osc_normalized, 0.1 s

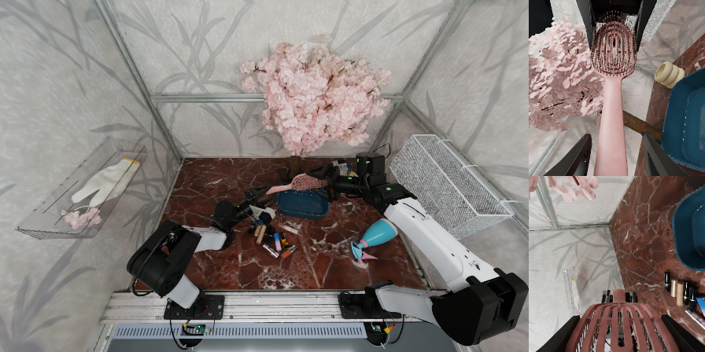R 342 -111 292, 46 78 -42, -23 -35 -91, 71. L 333 35 231, 52 -84 16, -29 -35 -89, 54. Camera -54 58 797, 64 0 -77, 0 -100 0

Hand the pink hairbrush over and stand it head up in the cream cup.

[0.029, -0.070, -0.015, -0.070, -0.043, -0.022, 0.38, -0.017, 0.024, 0.002, -0.009, -0.004, 0.004, -0.13]
